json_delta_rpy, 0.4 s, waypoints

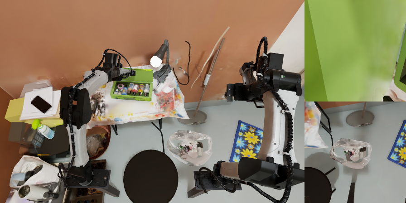R 274 -361 312, 47 -1 -88, -4 -100 -1, 94. L 589 210 144, 74 -4 -67, -67 5 -74, 47. Camera -136 -17 855, 57 2 -82, 2 -100 -2

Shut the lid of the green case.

{"right": {"position": {"x": -0.1, "y": 0.1, "z": 0.1}}, "left": {"position": {"x": -50.2, "y": -0.2, "z": -4.1}, "rotation": {"roll": -1.1, "pitch": -5.3, "yaw": -0.6}, "grip": 0.32}}
